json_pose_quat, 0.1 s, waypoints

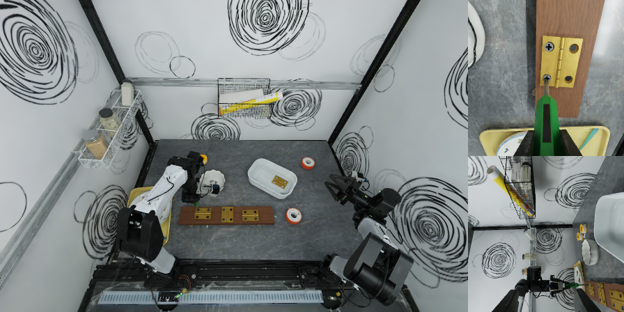R 298 -327 251, 71 71 0, -1 1 -100, 49. L 268 230 141, 1 0 -100, -100 -7 -1, 21. Camera -122 74 900, 64 -2 -77, 0 -100 2
{"right": {"position": [0.298, -0.327, 0.251], "rotation": [0.656, -0.650, 0.277, -0.264], "gripper": 0.049}, "left": {"position": [0.268, 0.230, 0.141], "rotation": [0.002, -0.733, 0.680, -0.003], "gripper": 0.021}}

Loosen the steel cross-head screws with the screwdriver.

{"right": {"position": [0.298, -0.328, 0.250]}, "left": {"position": [0.266, 0.229, 0.141], "rotation": [0.000, -0.731, 0.682, -0.005], "gripper": 0.000}}
